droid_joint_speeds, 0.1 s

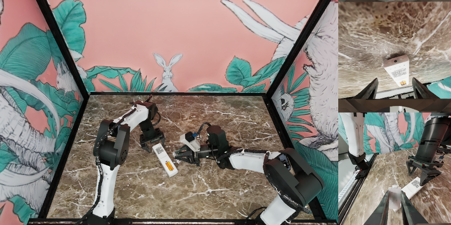R joints 33 97 44 24 -55 -14, 260 25 137, -2 96 -28, 98 -3 -19, 24. L joints -22 129 101 -74 21 -34, 345 124 41, -30 -29 -91, 32 -93 19, 71. Camera -109 61 881, 63 0 -78, 1 -100 0

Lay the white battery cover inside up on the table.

[-0.01, 0.16, -0.09, 0.67, -0.08, 0.25, 0.79, 0.10, -0.52, -0.81, 0.64, 0.53, 0.99, 0.26]
